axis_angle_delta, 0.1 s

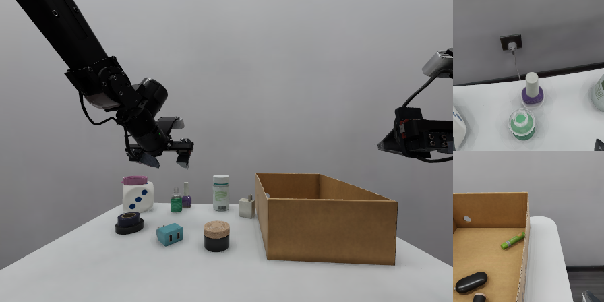R 242 -290 189, 97 1 -24, 0 -100 -4, 83. L 464 143 142, 77 -16 -61, -21 -98 -1, 81. Camera -37 -12 194, 100 1 -3, 1 -100 -1

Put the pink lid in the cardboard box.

right position: 0.0 0.0 0.0
left position: -0.3 7.3 0.0; rotation: -0.09 -0.09 0.99 5.5; gripper: 8.3
